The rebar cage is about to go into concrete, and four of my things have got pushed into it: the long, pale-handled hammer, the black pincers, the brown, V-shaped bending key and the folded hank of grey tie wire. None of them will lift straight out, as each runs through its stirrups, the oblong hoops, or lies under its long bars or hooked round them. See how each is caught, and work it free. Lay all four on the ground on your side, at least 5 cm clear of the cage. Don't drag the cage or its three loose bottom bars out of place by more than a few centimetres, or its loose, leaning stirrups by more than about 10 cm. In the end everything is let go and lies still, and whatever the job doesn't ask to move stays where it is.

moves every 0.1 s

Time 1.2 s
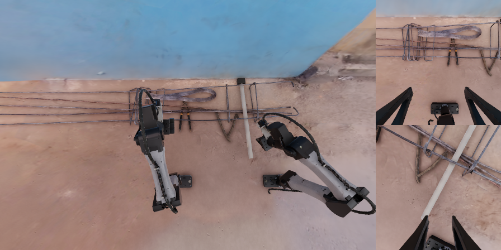C576 R590729290480593532587502549042 L462691300498589545600500504093

R437546499502489502500
R439550500502488502500
R449550503502488502500
R455549506503488503500
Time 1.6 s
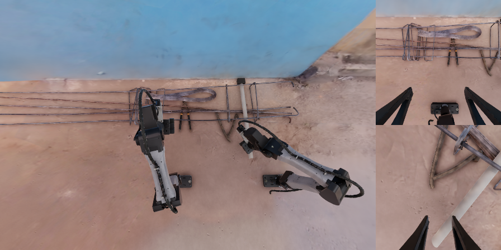C576 R573747288478594526579502561042 L462691300498589545600500504093

R466537507503491504500
R472527505503491504500
R480512504503494504500
R487505502502495503500
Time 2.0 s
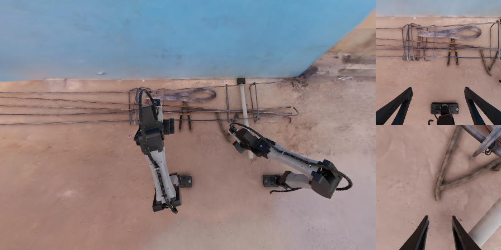C576 R566755290474593527576502565042 L462691300498589545600500504093

R493503500501497502500
R496503498500497500500
R498504497
R499505496499497499500
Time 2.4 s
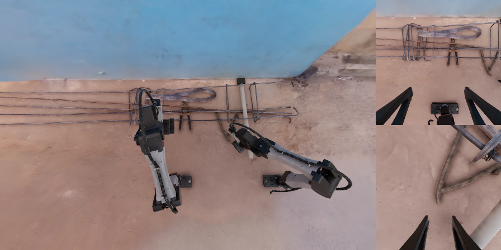C576 R565755290473592528575502566042 L462691300498589545600500504093

R499504496
R500503497
R500502498
hold
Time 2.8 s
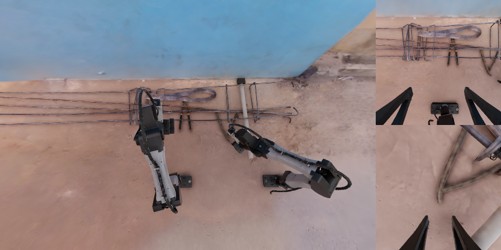C576 R565756289473592527573502568042 L462691300498589545600500504093

hold
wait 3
R495511504500499500500
R490522509499498500500
R486532512
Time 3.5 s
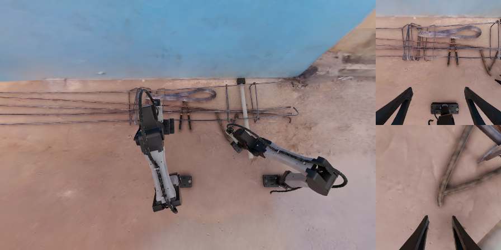C576 R564761290474593525573502569042 L462691300498589545600500504093

R484533514
R487523514502499503500
R490515512503500504500
R493505510503500504500
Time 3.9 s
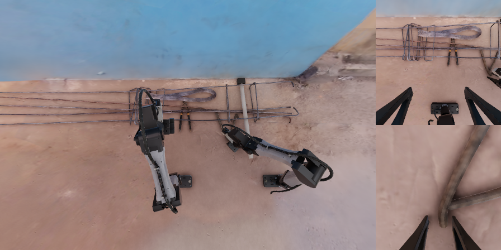C576 R561770292473593524571503570042 L462691300498589545600500504093

R496501508502501503500
R498500506
R500500504
R501500503
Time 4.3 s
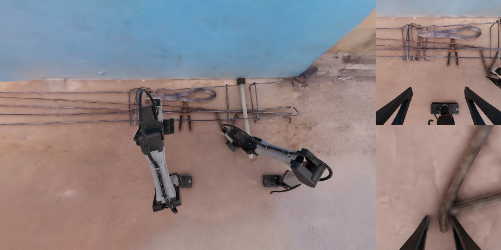C576 R559770293472593525571503570042 L462691300498589545600500504093

R502500504
R502500503
R502500502
R501500502
hold
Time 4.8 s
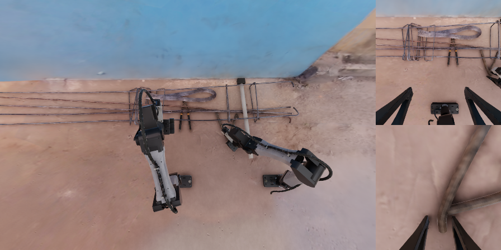C576 R560770293472593525571503570042 L462691300498589545600500504093

hold
hold
R500500501500500500460
R500500501500500500460
R500500500500500500479
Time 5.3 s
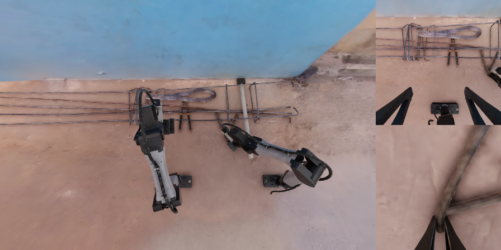C576 R560770293472593525571503570017 L462691300498589545600500504093

R500500500500500500483
R500500500500500500483
R500500500500500500483
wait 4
R499494490
R499488480
R499487462
R499487445
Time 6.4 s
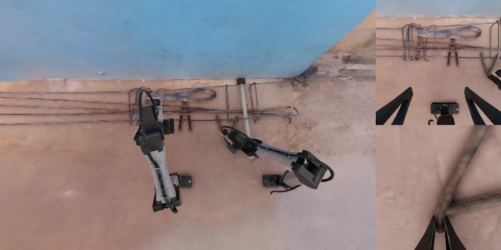C576 R559770287472593523571504570017 L462691300498589545600500504093

R498486438
R497485442503502501490
R497486450504504502490
R497486456506506502490
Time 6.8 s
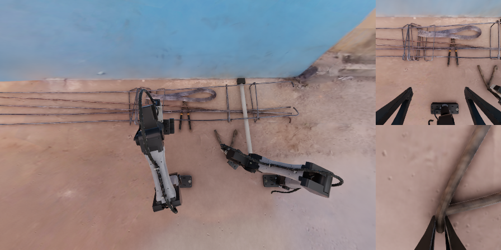C576 R559769264473595518568506573017 L462691300498589545600500504093

R497489468506506503490
R498491478507506503490
R499491494507506503490
R500491502507506503490
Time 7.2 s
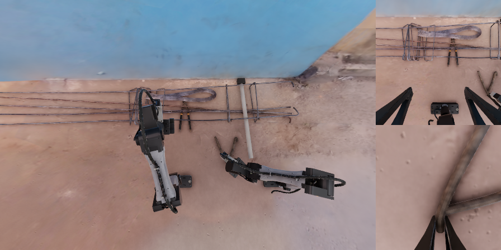C576 R558769255473594519570506571017 L462691300498589545600500504093

R500491505506504503490
R500491505507502502490
R500491505507502502490
R500491505507501502490
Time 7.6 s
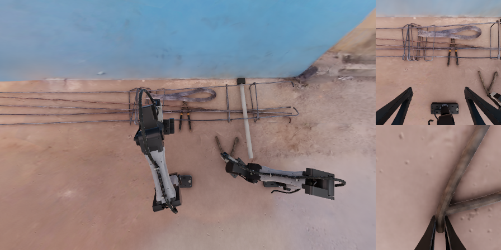C576 R558769255473594520571505570017 L462691300498589545600500504093

R499491506506501502490
R497492507505501502490
R495492508505501502490
R494492507504501503490
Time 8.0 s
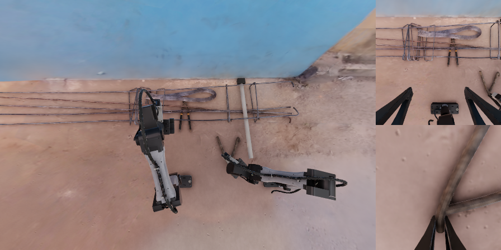C576 R560769256475594523571502570017 L462691300498589545600500504093

R493492506503501503490
R493494504502500503490
R493495502
R493497501
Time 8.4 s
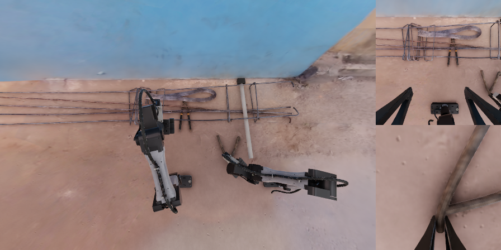C576 R560768257474593525572501570017 L462691300498589545600500504093

R493497501
R493497501
R494500501
R494503501
R496504500
R498508500
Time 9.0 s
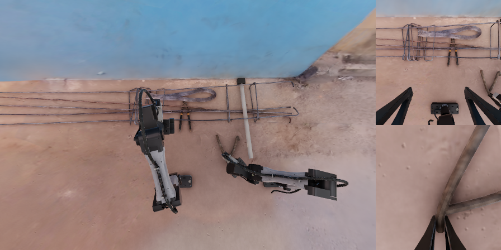C576 R558767257471592525572503570017 L462691300498589545600500504093

R500511500
R501512499
R504515499
R505517499
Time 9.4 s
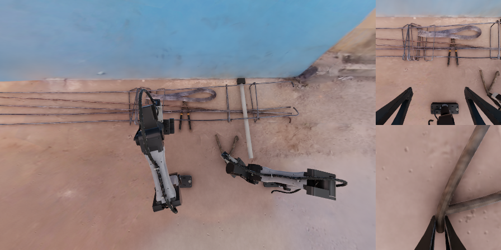C576 R556768257470592526572504570017 L462691300498589545600500504093

R506517499499500497490
R507519498499500497490
R509520498499500496490
R510519498499500496490
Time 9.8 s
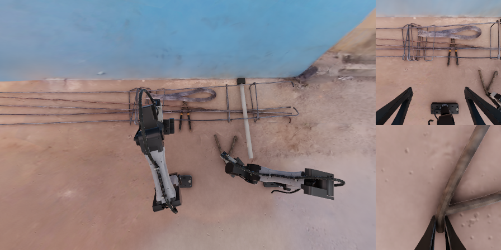C576 R555769257469591526572505570017 L462691300498589545600500504093

R511521498499500496490
R512523498499500496490
R513523497499500495490
R515526496498499493490
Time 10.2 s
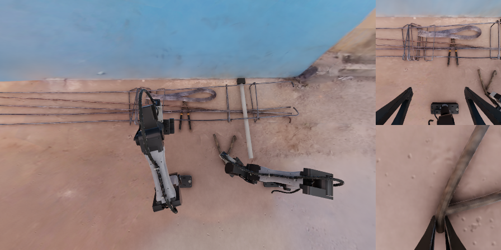C576 R553769258466590528572506569017 L462691300498589545600500504093

R518529495497499492490
R519529494497499491490
R522529493496499490490
R500500500500500500490
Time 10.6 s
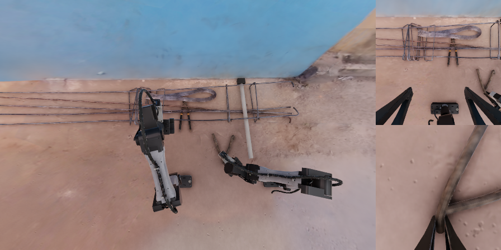C576 R551769259463589529572507569017 L462691300498589545600500504093

R500500500
hold
hold
R507504496498499494490
R513507491496499488490
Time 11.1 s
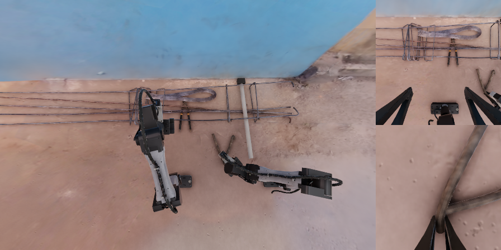C576 R552769259465589529572506569017 L462691300498589545600500504093

R512507492496499489490
R510508493496499492490
R510511495497499494490
R509511495497499494490
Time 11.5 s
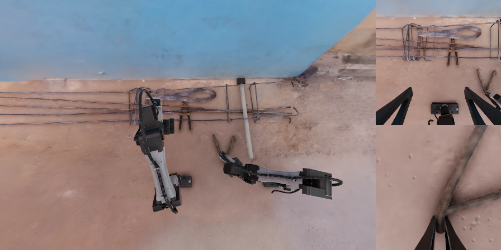C576 R553768258469591528572503570017 L462691300498589545600500504093

R507510495497499495490
R507510496497499496490
R505508496497499496490
R504507496498499497490
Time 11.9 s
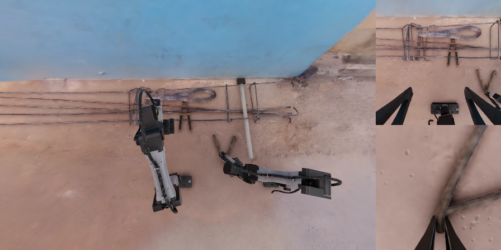C576 R554769258471592527572502570017 L462691300498589545600500504093

R504507496498499497490
R504506496498499498490
R504506496498499498490
R504506496498499498490
R504506496498499498490
R504506496
R504506496498500498535
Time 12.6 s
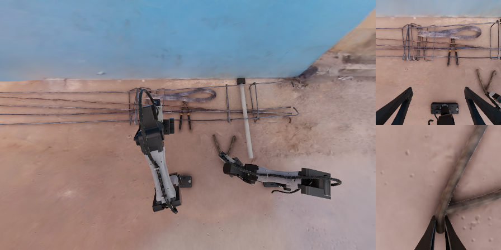C576 R554769258471592527572502570020 L462691300498589545600500504093

R504506496498499498535
R504506496498499498528
R507506495497499497500
R509506495497500497500
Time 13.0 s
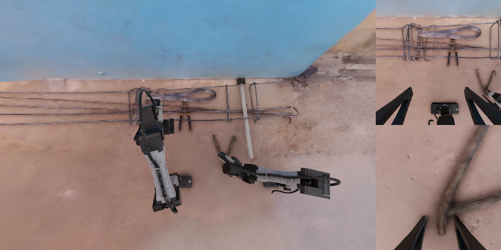C576 R552769258469591528571503570051 L462691300498589545600500504093

R509506495497500497500
R510494494497500497500
R511481493497500497500
R514463497498502497500
R514445502500504499500
R517439523504512504500
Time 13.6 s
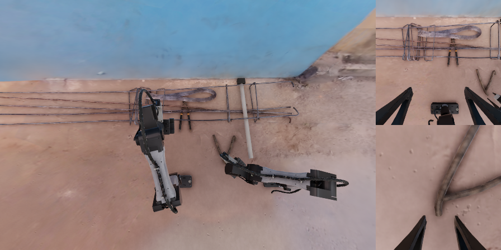C576 R556761257472593525571502570051 L462691300498589545600500504093

R528445542506520504500
R542458559507528502500
R546464566509531501500
R543470568511531503500
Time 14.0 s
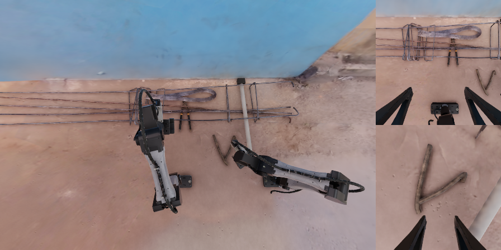C576 R567750273479591535586501551051 L462691300498589545600500504093

R541475570512531505500
R539486571513530505500
R537494572513530506500
R531500565513526505500
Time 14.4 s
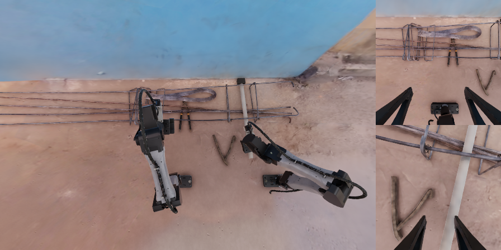C576 R580748293489588547597500522051 L462691300498589545600500504093

R529506559512523504500
R521504546511518504500
R516499537510515504500
R509494526509510503500
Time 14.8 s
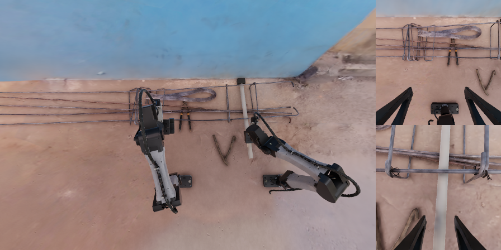C576 R587752305496585552600501507051 L462691300498589545600500504093

R505492517508507503500
R504491512507506502500
R504491510506505502500
R505492509505505501500
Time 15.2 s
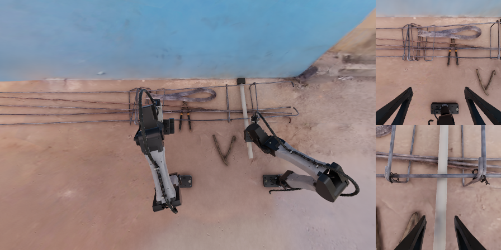C576 R586752307496584554600501505051 L462691300498589545600500504093

R505492509505505501500
R505493507504504501500
R504494506504503501500
R502495503502502501500
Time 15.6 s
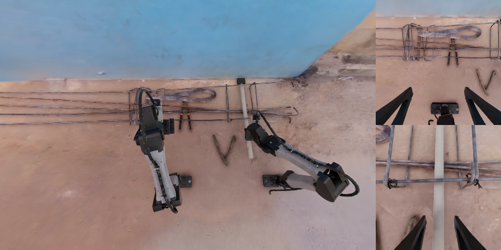C576 R588751309498582557600501502051 L462691300498589545600500504093

R501496501
R500497500
hold
hold
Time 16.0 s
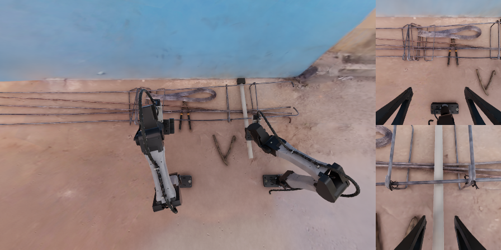C576 R588750309498582558600502501051 L462691300498589545600500504093

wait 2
R499509506
R498518514
R497527520
R495535522
R493530518500496501500
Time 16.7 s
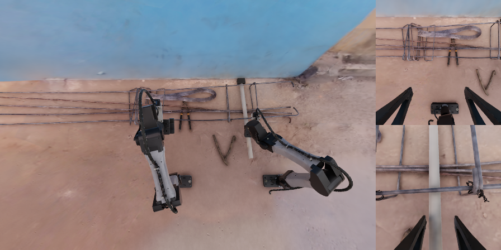C576 R589757315501582557600501497051 L462691300498589545600500504093

R491524515500495502500
R491516509500495502500
R492511505500495501500
R493509501499496501500
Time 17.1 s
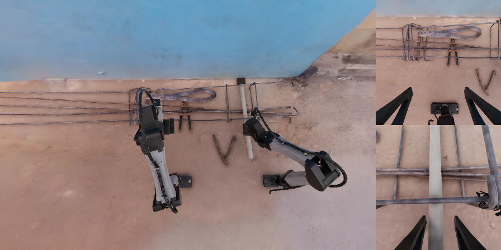C576 R588759318499581559600503498051 L462691300498589545600500504093

R494509499498496500500
R495510498498496500500
R496510497497496500500
R497509497498497500500
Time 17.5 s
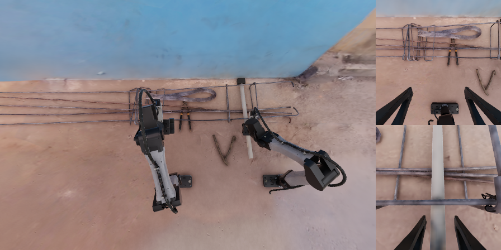C576 R587760318497581559600503500051 L462691300498589545600500504093

R498506497
R499503499
hold
hold
